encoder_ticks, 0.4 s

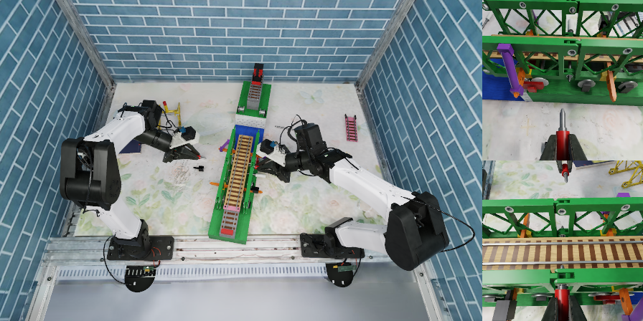R joints 26 68 39 -19 -41 -37, 221 -74 155, 15 81 -56, 98 -20 -2, 11. L joints -6 97 66 -62 55 93, 268 139 150, -11 -81 -58, -99 13 0, 11. Camera -171 13 890, 49 -3 -87, -1 -100 2
2338,2823,2488,1830,1577,1630,11,1985,3148,2796,1348,2673,3106,11

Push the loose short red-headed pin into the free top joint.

2338,2823,2488,1830,1577,1630,0,1922,3135,2801,1381,2691,3051,0
